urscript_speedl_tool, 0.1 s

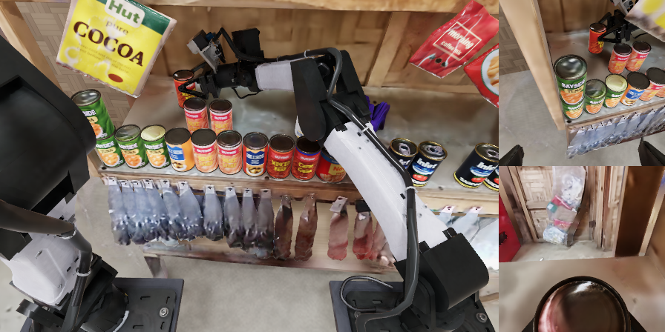R -166 411 670, -98 19 7, 8 4 100, 54. L -337 272 338, 28 48 83, 95 -1 -31, 86. Camera 494, 0 74 67, 100 0 0

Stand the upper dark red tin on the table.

speedl(in_tool([-0.024, -0.001, 0.011, -0.01, 0.02, -0.03]), a=5) # right
rq_move(136) # right
speedl(in_tool([0.000, 0.000, 0.000, 0.00, 0.00, 0.00]), a=5) # left
rq_move(16) # left
